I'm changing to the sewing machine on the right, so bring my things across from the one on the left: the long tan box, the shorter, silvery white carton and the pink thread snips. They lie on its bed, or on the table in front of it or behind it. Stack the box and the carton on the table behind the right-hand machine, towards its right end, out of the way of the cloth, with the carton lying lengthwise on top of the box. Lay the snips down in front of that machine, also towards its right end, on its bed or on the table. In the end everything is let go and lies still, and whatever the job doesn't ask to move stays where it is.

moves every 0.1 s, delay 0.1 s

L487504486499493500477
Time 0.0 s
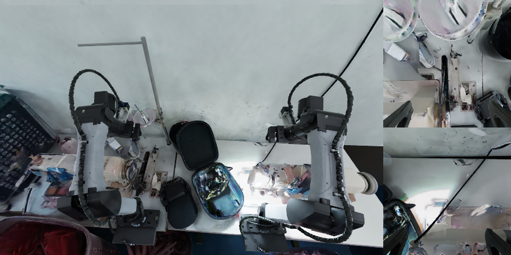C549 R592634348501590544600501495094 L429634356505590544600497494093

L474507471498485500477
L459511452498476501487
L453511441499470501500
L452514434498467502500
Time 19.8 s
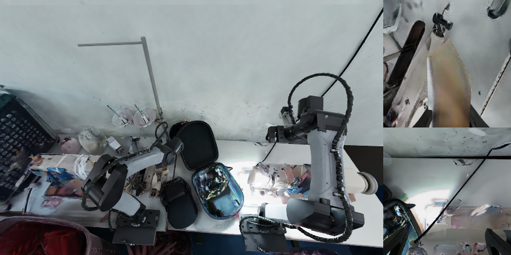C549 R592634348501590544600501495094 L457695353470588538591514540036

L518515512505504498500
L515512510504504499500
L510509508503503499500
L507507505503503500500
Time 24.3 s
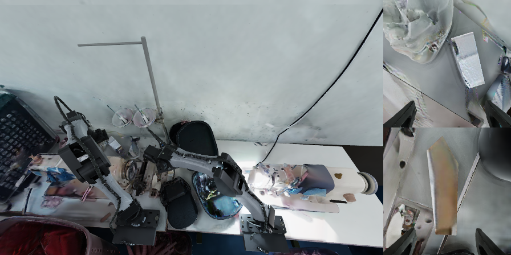C549 R467691345492592538595495532071 L368678373488595528582493557085

R498496508504500499500 L508524539508490498500
R500497507503500499500 L517522539507491499500
R500498507503500499500 L519519537506492499500
R502500506503500498500 L511508527505493500500
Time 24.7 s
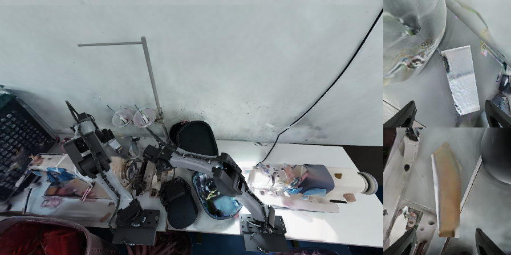C549 R465690346490592539594496532071 L370688382489595531577489562085

R502500506503500498500 L503498517505495501500
R502500506503500498500 L499493510504496502500
R502500506503500498500 L498492506503497502500
R503500505503500498500 L499492505503498501500
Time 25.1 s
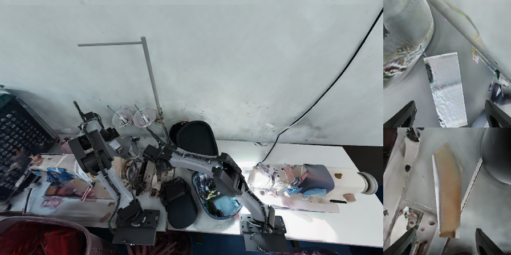C549 R465690346490591539594497533071 L373691387488594532575487565085

R503500505502500498500 L500493504
R503501505502500497500 L500493504
R504501505502500497500 L501493504
R504500505502500497500 L501493504
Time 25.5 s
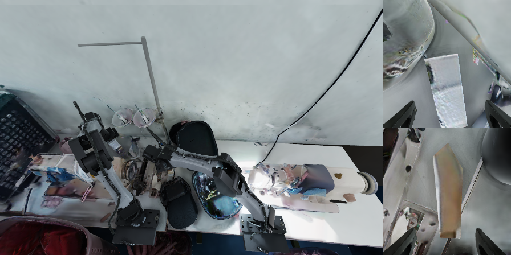C549 R465690346490591539594497533071 L372691387488594533574487566085

R504501505502500497500 L501493504
R504501505502500497500 L501493504
R503500505502500497500 L501493503
R504500505502501497500 L501493503
R503500505502501497500 L501493503
R504501505502501497500 L501493503
R504502505502501497500 L501493503
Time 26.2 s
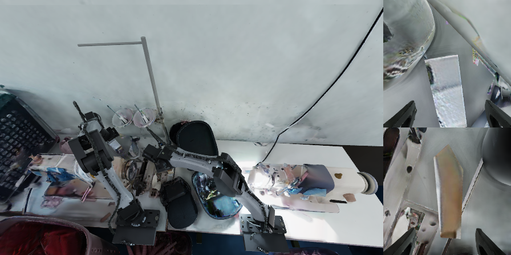C549 R465690346489591540594497533071 L372691387488594533574487566085

R505503504502501497500 L501494503
R505503504502501497500 L501493503
R505503504502501497500 L501493503
R505503504502501497500 L501493503
R505503504502501496500 L501493503
R505503504502500497500 L501493503
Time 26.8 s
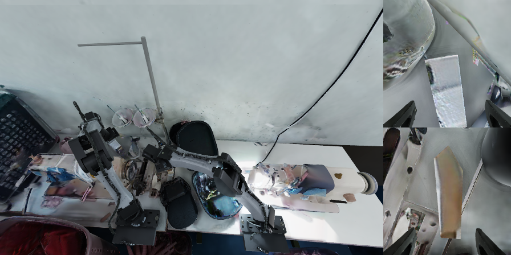C549 R465689347489591540594497533071 L372691387488594533574487566085

R504503503501500497500 L501493502
R504503502 L500493502
R503504502 L500494502
R500515513499498500500 L499508502501501501500
R497526525498497502500 L499521503
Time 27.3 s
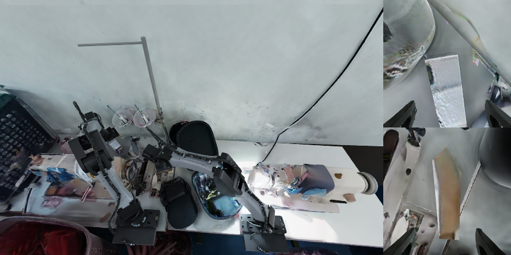C549 R465689347490590541594496533071 L372691388487593533574486566085

R496535525498497502500 L499530503
R496541519497496502500 L499534504
R494537507497496501500 L498532506
R492530502498496502500 L498528505
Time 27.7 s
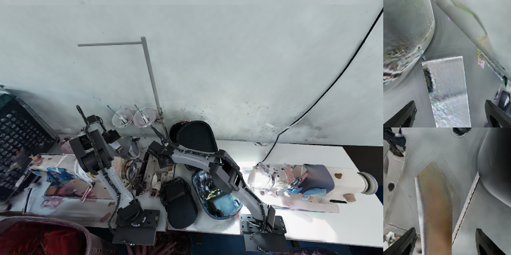C549 R466698356489591541595497532071 L372698388487593534574486566085

R490519499498496503500 L498519504
R493512498499497502500 L499512503
R494508498499497501500 L500508502
R496507497 L501508500
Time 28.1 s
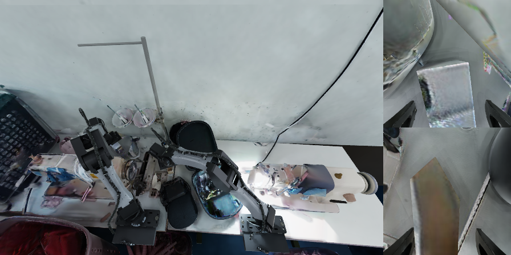C549 R464703356487591540594499534071 L371701389486593535574486566085

R498508497498498500495 L501509499499502500495
R499508497498498500495 L502508498499502499495
R499508496498498500490 L502508499499501499490
R499508496498498499490 L502507499498501499490
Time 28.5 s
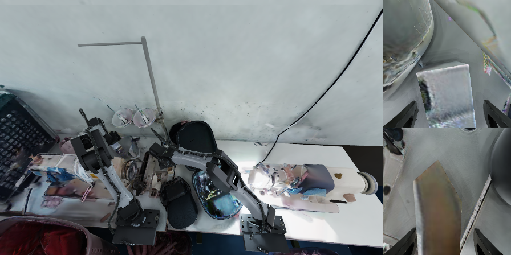C549 R464703356486590540594499534065 L371702389486593535574486566079

R498507496498498500490 L502507499498501500490
R498506497498499500490 L501507498498501500490
R498506497498499500490 L502506499499501499490
R498506497498499500490 L502506499499501499490
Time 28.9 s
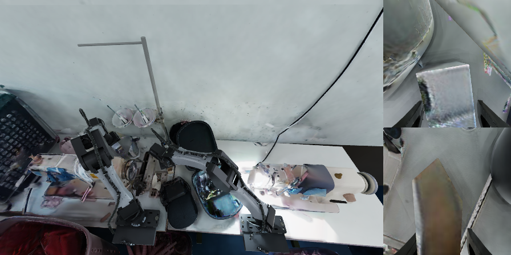C549 R464703356486590540594499534049 L371702389486593535574486566064

R498506497498499500490 L502506499499501499490
R499506497498499500490 L501506498499501500490
R499505497498499500490 L501506498498501500490
R499505497498499500490 L501506498498501500490
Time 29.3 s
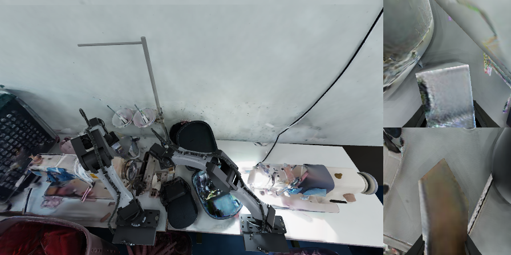C549 R464703356486591540594499534033 L371702389486592535574486566049

R499505497498499499490 L502506498498501499490
R499505497498499499495 L502506498498501499490
R499505497498499499495 L502506498498502499490
R499505497498499499495 L502506498498502499495
